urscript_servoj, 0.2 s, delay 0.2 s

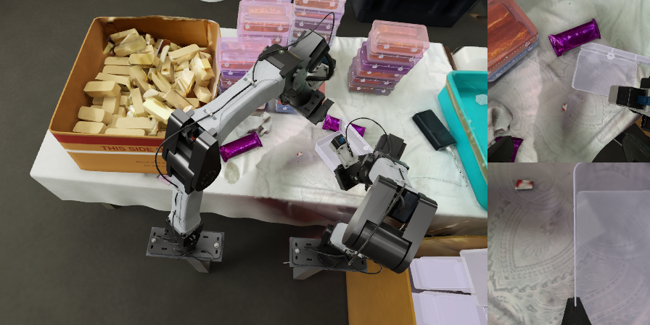R joints -26 75 32 -30 -26 -56, 243 -236 31, 42 28 -86, 56 -83 1, 2. L joints -39 107 107 -62 10 0, 332 -113 218, 25 -43 -87, -69 -71 15, 91. Camera -164 32 839, 46 2 -89, 7 -100 1
servoj([-0.4509, 1.3056, 0.5504, -0.5269, -0.4529, -0.9811]) # right
rq_move(250) # right
servoj([-0.6887, 1.8627, 1.8619, -1.0768, 0.1728, -0.0078]) # left
rq_move(2) # left

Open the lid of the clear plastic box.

servoj([-0.5516, 1.4160, 0.6477, -0.7319, -0.5448, -1.4890]) # right
rq_move(255) # right
servoj([-0.7460, 1.6254, 1.3003, -0.5902, 0.0994, -0.0645]) # left
rq_move(1) # left
